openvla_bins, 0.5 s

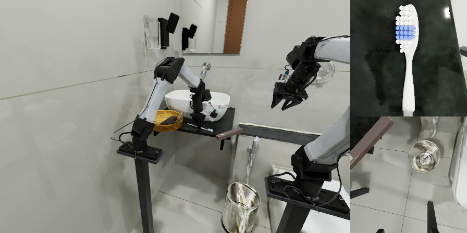R 426 -41 645, -6 68 73, 96 24 -14, 39. L 151 58 961, 13 95 27, -63 29 -72, 9. Camera 429, 0 -93 -38

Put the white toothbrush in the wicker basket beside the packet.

128 128 128 128 128 128 108 107 75 100 128 102 121 18
